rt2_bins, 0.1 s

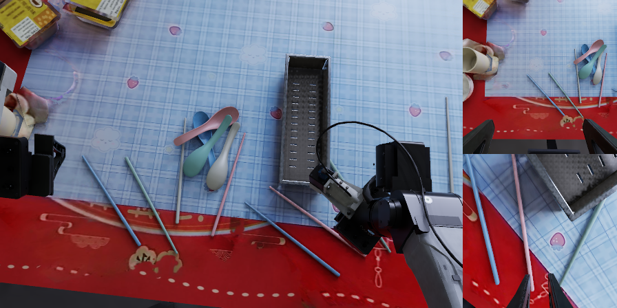R 268 -194 73, 11 14 -98, 82 -57 1, 20. L 270 279 306, 47 1 -88, 0 -100 -2, 92. Camera 153 -3 754, 30 4 -95, 11 -99 -1

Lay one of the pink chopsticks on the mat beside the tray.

0 127 129 125 127 129 130 195 128 128 128 128 128 128 0
